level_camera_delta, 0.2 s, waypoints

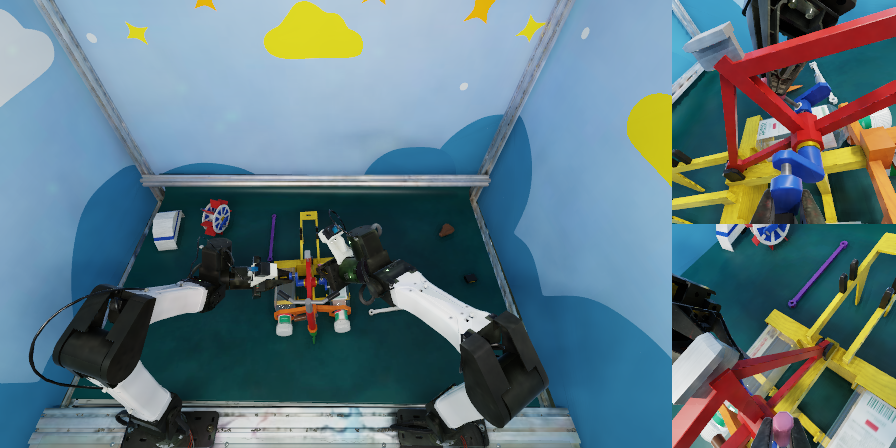R -31 715 426, -69 61 39, 67 32 67, 10. L -123 745 419, 95 26 17, 8 33 -94, 15. Camera 871, 0 78 63, 100 0 0

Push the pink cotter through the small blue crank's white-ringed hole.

R497484505509502505490 L500500500500500500485
